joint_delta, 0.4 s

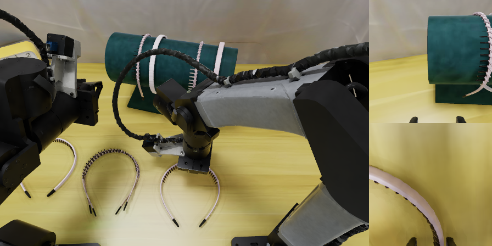R joints 40 95 49 -44 1 -38, 199 -66 13, 2 0 -100, 98 -21 2, 25. L joints -20 45 29 -9 -5 -4, 291 141 195, 87 -22 -43, -24 -97 3, 31. Camera -58 -21 592, 54 -4 -84, -4 -100 2

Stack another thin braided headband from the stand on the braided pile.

R495421543414491482501 L500500500500500500501
